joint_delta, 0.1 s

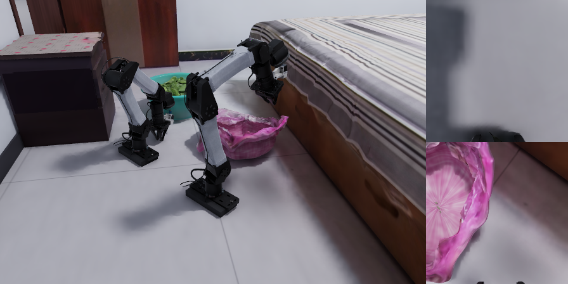R joints -13 76 98 -84 -7 -11, 272 -272 324, 48 1 -88, 0 -100 -1, 23. L joints 14 69 26 -47 0 -1, 141 264 13, 0 0 -100, 25 -97 0, 24. Camera -697 -878 797, 63 59 -50, 68 -73 0

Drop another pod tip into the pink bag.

R500500500500500500501 L503510498511503503500
